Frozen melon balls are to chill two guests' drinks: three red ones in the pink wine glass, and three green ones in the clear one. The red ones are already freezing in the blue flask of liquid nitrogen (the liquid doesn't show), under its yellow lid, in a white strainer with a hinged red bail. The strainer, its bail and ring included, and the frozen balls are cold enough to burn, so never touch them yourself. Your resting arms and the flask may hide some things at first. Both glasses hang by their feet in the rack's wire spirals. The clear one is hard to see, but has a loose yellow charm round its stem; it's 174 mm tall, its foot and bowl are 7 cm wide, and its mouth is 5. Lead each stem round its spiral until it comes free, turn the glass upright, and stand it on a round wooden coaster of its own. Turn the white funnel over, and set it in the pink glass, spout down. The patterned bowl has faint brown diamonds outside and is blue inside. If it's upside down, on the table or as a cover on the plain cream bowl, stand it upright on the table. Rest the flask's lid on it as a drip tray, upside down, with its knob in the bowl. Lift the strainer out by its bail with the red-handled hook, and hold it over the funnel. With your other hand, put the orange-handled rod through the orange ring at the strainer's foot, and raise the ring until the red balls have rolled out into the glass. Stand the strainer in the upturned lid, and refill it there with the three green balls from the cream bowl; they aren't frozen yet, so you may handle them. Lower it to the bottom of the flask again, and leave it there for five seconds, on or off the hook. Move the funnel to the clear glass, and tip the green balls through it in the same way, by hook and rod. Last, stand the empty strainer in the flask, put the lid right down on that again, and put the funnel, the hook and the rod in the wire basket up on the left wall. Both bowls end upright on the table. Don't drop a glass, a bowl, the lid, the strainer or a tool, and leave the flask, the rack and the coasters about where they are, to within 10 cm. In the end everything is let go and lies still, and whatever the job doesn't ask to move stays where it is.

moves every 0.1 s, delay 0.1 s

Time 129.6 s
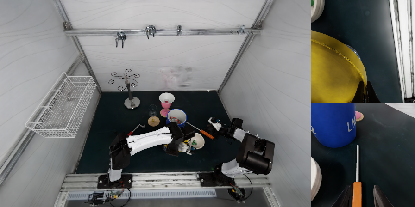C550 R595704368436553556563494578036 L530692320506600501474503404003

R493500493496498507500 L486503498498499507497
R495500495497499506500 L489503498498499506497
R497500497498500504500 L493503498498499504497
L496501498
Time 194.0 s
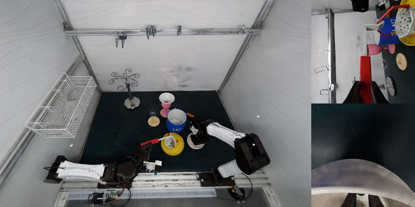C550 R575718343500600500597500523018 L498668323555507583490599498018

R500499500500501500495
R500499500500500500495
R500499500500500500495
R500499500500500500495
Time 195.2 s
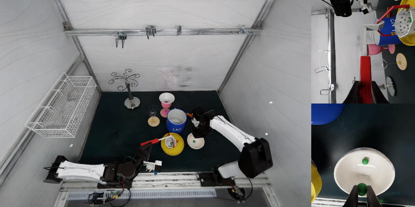C550 R570697345495600497600505506016 L498668323555507583490599498018

R467485481477536509500
R464483483479537510500
R463482487480537510500
R463483489480537511500
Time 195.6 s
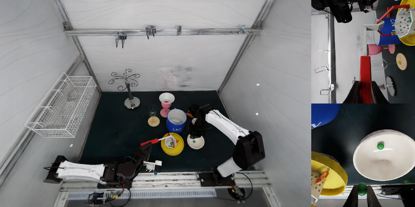C550 R561693342483597482595511471016 L498668323555507583490599498018

R463484491481537511500
R462483492481537511500
R461482493481537511500
R461482495482537511500
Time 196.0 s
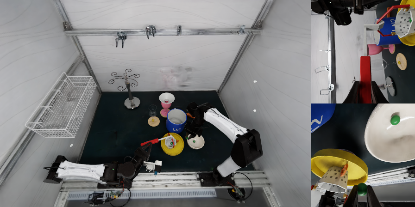C550 R552690340468591476577511438016 L498668323555507583490599498018

R460482497482537512500
R459480497482537512500
R463481497484533512500
R468481495486529511500
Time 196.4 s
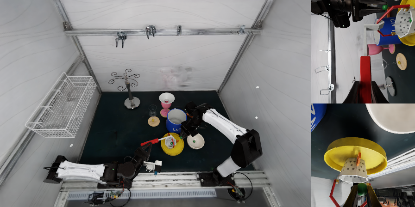C550 R542687340452584476550504414016 L498668323555507583490599498018

R478484497491519509500
R485487498495511507500
R490491498497505505500
R493493496498502504500
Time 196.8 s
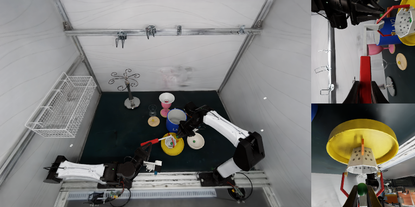C550 R538685340445581479535500407016 L498668323555507583490599498018

R494494495499501503500
R495494495499500503500
R496494496500499503500
R498495497
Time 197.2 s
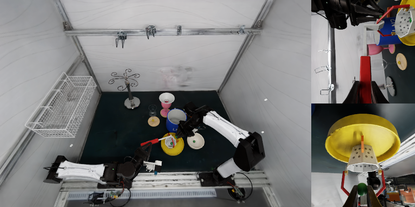C550 R537684339444580478534499406016 L498668323555507583490599498018

R499497498
hold
hold
hold
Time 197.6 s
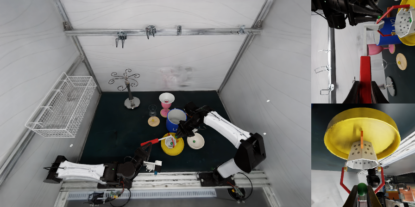C550 R536683339442579478535500406016 L498668323555507583490599498018

hold
R494510498
R488518496500498499500
R489516497
R493509502
R498505507
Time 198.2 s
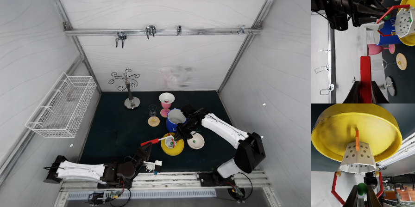C550 R533686336442578477538500407016 L498668323555507583490599498018

R500506505
R501506504
R501506504
R499508503
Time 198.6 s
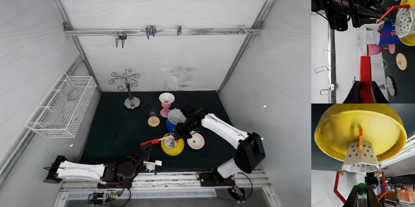C550 R533686337442578477538501407016 L498668323555507583490599498018

R498509502
R496512500
R493513498
R493512498
